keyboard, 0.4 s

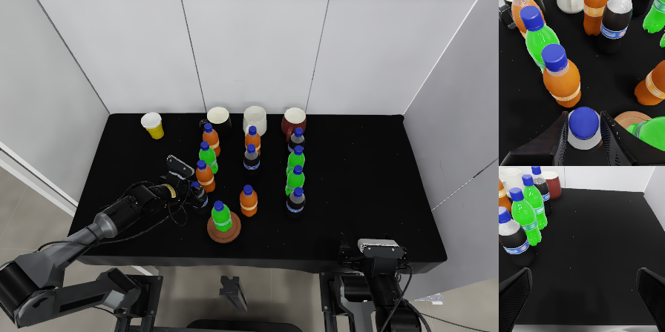R 272 713 222, 5 48 88, 100 -5 -3, 99. L -175 757 395, 36 76 55, 84 0 -55, 29. Camera 912, -2 85 52, 100 2 0

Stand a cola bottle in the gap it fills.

L> a1 x16
